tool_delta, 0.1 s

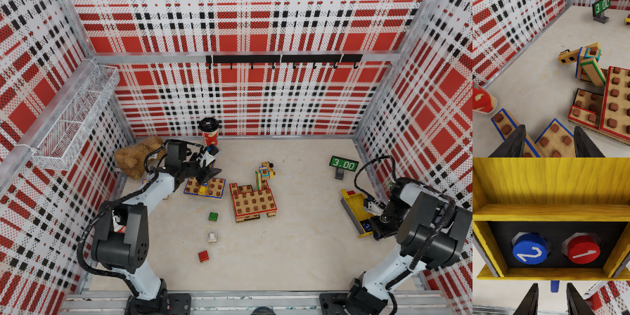R 520 862 342, 4 98 -19, 97 1 25, 29. L -82 718 556, 69 51 52, 52 15 -84, 47. Camera 899, 0 77 64, 100 1 0

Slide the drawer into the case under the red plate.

R504502510499502500499 L500500500500500500501
